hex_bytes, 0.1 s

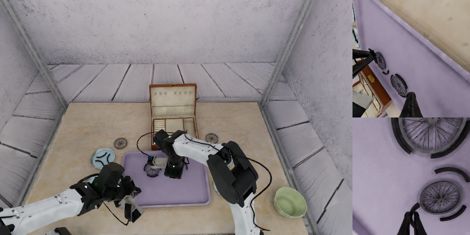R 3 829 402, 0 100 -1, 23 1 97, 7. L -141 805 322, 56 76 34, -65 65 -39, 0. Camera 869, 1 75 66, 100 -1 0

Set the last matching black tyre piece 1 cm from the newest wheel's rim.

800800800800800800F64800800800800800800FFF
